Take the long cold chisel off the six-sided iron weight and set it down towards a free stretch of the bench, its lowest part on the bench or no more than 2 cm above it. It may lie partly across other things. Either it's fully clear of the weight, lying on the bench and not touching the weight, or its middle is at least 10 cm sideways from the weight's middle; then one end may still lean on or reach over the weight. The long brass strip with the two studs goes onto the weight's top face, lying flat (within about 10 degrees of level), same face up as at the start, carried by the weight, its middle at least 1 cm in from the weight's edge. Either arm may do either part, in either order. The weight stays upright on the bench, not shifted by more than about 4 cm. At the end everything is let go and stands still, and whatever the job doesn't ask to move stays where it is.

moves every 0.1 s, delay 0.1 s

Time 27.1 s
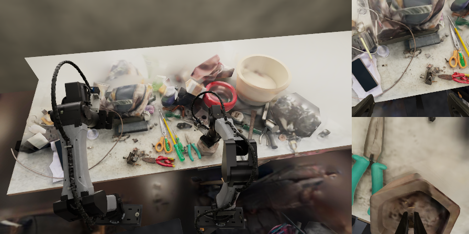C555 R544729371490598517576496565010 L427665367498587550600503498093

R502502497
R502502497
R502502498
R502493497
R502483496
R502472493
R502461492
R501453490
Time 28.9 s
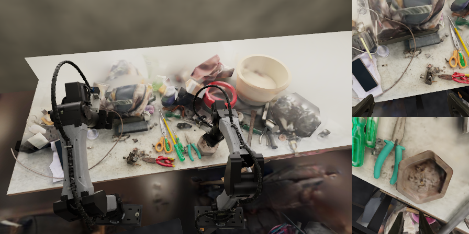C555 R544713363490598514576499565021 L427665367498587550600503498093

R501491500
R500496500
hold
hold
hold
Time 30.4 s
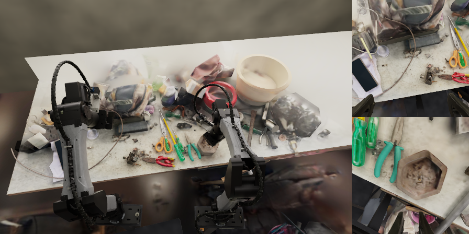C555 R544710363491598517577496564021 L427665367498587550600503498093

hold
hold
hold
hold
hold
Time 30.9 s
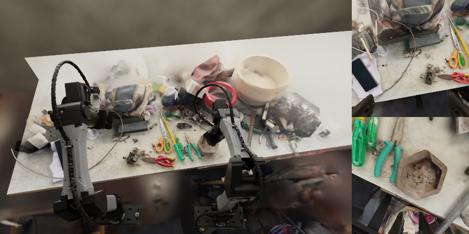C555 R544710363491598517577496564021 L427665367498587550600503498093

done
